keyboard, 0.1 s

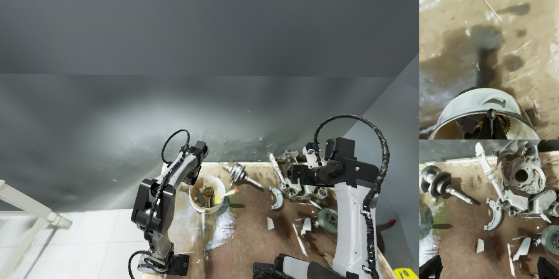R 368 541 324, 3 88 48, 100 1 -7, 93. L -74 735 409, -15 98 11, 31 -6 95, 4. Camera 854, 2 73 68, 100 -3 0

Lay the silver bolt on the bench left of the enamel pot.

R> a8 f4 w2 q2 L> a10 f5 w9 x4
